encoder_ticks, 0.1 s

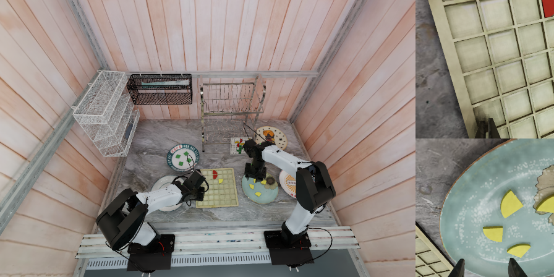R joints 22 101 72 -66 -2 40, 267 -186 64, -11 0 -99, -30 -95 3, 38. L joints -44 83 36 -18 -2 -32, 219 97 17, 31 -27 -91, -24 -95 20, 2. Camera -107 68 892, 62 -3 -78, -3 -100 1
2303,3199,2866,1300,2021,2507,38,1548,2996,2460,1844,2031,1682,2

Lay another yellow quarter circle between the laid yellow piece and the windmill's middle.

2279,3212,2806,1358,1995,2469,39,1549,3011,2445,1808,2032,1682,2
